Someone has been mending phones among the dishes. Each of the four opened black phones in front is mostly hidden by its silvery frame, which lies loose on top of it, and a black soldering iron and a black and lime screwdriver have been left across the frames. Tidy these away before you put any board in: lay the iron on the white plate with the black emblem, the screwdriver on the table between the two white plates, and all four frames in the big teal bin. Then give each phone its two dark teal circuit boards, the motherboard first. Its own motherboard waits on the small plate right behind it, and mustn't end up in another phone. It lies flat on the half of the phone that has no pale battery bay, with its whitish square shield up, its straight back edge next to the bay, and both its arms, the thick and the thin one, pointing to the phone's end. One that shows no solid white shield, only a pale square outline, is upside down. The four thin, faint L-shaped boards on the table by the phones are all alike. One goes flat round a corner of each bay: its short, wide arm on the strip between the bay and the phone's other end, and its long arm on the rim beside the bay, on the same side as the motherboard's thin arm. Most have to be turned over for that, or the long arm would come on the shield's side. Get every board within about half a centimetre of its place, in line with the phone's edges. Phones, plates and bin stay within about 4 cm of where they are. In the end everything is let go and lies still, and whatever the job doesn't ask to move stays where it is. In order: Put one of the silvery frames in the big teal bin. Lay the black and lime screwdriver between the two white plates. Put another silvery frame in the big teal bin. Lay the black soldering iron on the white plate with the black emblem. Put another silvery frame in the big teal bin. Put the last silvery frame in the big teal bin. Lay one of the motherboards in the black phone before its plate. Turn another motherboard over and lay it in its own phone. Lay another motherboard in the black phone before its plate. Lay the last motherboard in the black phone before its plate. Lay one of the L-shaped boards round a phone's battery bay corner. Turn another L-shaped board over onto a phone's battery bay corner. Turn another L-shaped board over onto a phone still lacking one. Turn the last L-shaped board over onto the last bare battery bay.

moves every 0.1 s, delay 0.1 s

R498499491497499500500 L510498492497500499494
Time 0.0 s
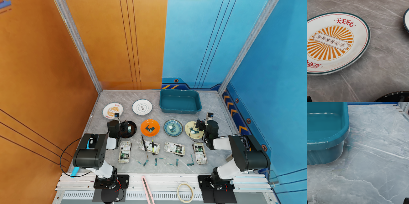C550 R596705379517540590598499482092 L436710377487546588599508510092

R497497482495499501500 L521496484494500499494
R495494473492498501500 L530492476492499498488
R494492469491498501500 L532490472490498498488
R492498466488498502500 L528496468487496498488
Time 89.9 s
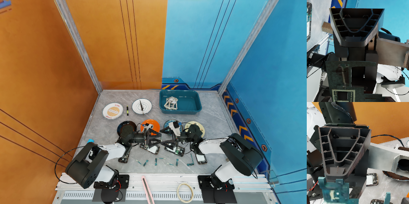C550 R510678332400501500500527596088 L511676328600501500501404529053

R500500500499500500464
R500500500500500500481
R500500500500500500494
R500500500500500500494
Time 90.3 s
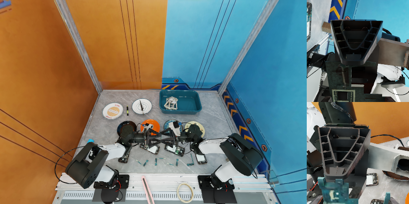C550 R510678332400501500500527596058 L511676328600501500501404529053

R500500500500500499494
R500500500500500500504
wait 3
L500500500500500500514
L500500500500500500514
L500500500500500500509
hold
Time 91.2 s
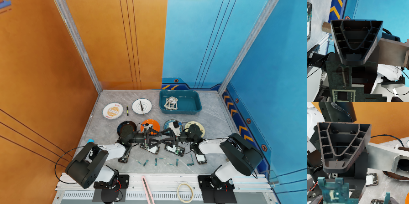C550 R510678332400501500500527596058 L511676328600501500501404529065

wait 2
R507501500 L491500500
R513500500 L482500500
R518503498499500495500 L468502502501497504500
R521505496499500491500 L460505500501496507500
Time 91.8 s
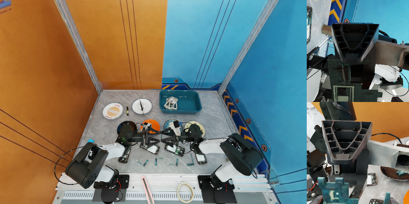C550 R511678333400501501501527596058 L508675331600501503500404528066

R519507492499499490500 L462509496500497509500
R509515492497499484500 L467519498496495515500
R500523494495499479500 L470526503493493519500
R494524496495500475500 L469524507494490522500
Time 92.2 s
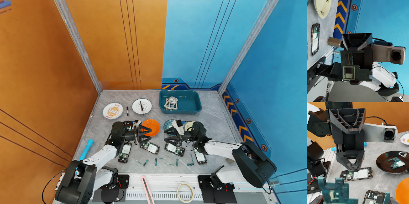C550 R515677333400509503505527596058 L496674334599508513505403523066

R493524496496500474500 L468526507495488523500
R493528494495501472500 L468531506493488524500
R495530493495502471500 L467531505493489525500
R496528494496502471500 L467527506493490525500
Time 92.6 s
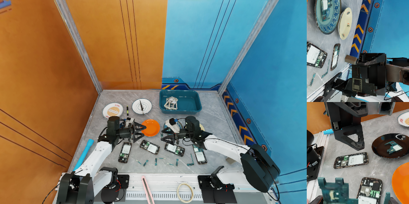C550 R511679334405530503512527596058 L486677340592528527522406524066

R497529495496502471500 L467525507494491525500
R498530496495502470500 L468525506493493525500
R499530495495502470500 L468525506493495525500
R500528495495502470500 L468522506492497525500
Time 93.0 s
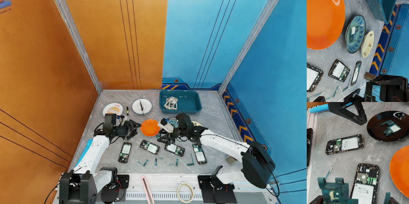C550 R506683334415553504520525595058 L477681346579550536541414529066

R501526495496502471500 L467521506492499525500
R501525495496502471500 L468520504491501525500
R502524494496501471500 L468519503491502525500
R502523494496501471500 L469519502490504525500
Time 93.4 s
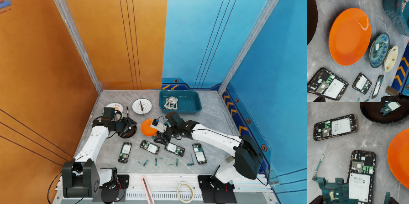C550 R502688335431572504528521594058 L468685352563569535560427534066

R504522493496501471500 L468518501489505525500
R505522493496502471500 L468517501487507525500
R506521492495502471500 L468517499486508526500
R507520492495503471500 L468516498484509526500
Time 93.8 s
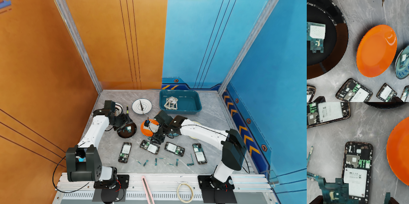C550 R498692336450587504533515593058 L459688358546584528577447534066

R508520492495503470500 L468516496483509526500
R510519491495503471500 L470515494483509524500
R512517490495503473500 L473513491484508522500
R515515489494503476500 L478511488485507519500
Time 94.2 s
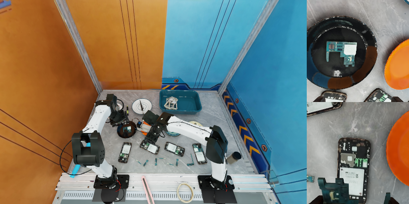C550 R493696337471596504537508593058 L450691364525595517590470532066

R518511489495502481500 L486508486488506513500
R518509490495502483500 L489507486489505510500
R517509489495501484500 L490506486489504509500
R512508490495501486500 L491506489490504509500
